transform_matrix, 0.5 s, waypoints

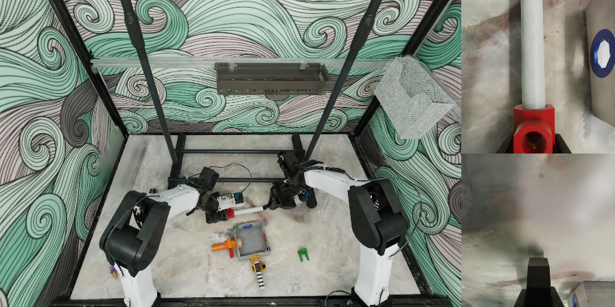R 344 -96 38, -6 40 -91, -98 -18 -2, 14. L 314 84 27, 7 -49 -87, -99 -15 1, 30. Camera -52 74 844, 63 -1 -78, -1 -100 1
right matrix: 0.170 -0.984 -0.055 0.344 -0.898 -0.178 0.403 -0.096 -0.406 -0.019 -0.914 0.038; gripper: 0.014
left matrix: 0.138 -0.988 0.066 0.314 -0.861 -0.153 -0.486 0.084 0.490 0.010 -0.872 0.027; gripper: 0.030

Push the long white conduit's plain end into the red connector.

right matrix: 0.157 -0.986 -0.062 0.343 -0.908 -0.169 0.383 -0.100 -0.388 -0.004 -0.921 0.038; gripper: 0.000
left matrix: 0.145 -0.988 0.063 0.311 -0.871 -0.157 -0.465 0.090 0.469 0.013 -0.883 0.027; gripper: 0.000
